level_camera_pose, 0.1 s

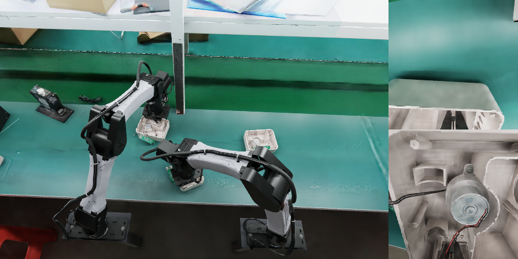R -15 843 276, 0 100 0, 92 0 39, 3. L -143 837 539, 1 100 1, 98 0 -19, 3. Camera 884, 1 86 51, 100 -1 0
R496711319500600500592500539003 L464709385501600501598500481003

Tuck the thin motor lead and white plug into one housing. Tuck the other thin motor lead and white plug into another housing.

R498712318500600500592500539000 L463713383499600498598501482000
